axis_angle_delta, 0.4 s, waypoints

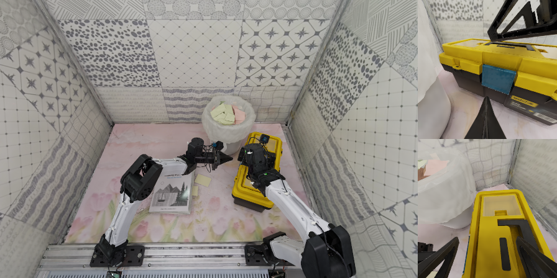R 359 -271 209, 82 -25 -52, -34 -94 -8, 93. L 386 -164 126, 4 -99 -15, -100 -4 1, 0. Camera -113 -58 887, 63 0 -77, -1 -100 0

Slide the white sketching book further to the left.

right position: -2.2 -0.3 3.0; rotation: -0.61 0.79 -0.07 6.7; gripper: 9.4
left position: -0.6 -0.5 0.5; rotation: -0.06 0.69 -0.73 1.0
